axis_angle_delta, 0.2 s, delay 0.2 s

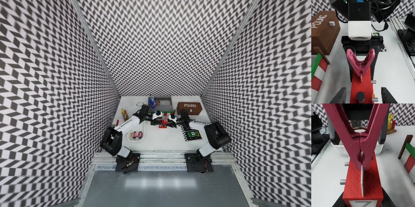R 269 -35 134, 0 96 -27, 100 0 -1, 34. L 264 18 194, -1 -91 -41, -100 1 1, 46. Camera -112 59 896, 63 1 -77, 0 -100 -1

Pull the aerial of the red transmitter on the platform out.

right position: 0.0 0.0 0.0; rotation: -0.57 -0.19 -0.80 0.1; gripper: 0.0
left position: 0.7 -0.2 -0.3; rotation: 0.62 -0.37 0.69 1.6; gripper: 4.6
